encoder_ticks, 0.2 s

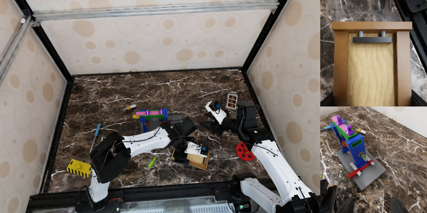R joints 6 55 41 -26 -35 -27, 273 -180 201, 56 64 -52, 75 -66 0, 47. L joints -61 113 80 -38 23 48, 157 -110 70, -18 -46 -87, -93 38 -1, 80. Camera -113 46 927, 54 -4 -84, -7 -100 0
2114,2678,2519,1748,1647,1742,47,1352,3331,2961,1619,2310,2589,80

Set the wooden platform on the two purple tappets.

2114,2678,2519,1748,1647,1742,47,1364,3331,2980,1590,2318,2599,39
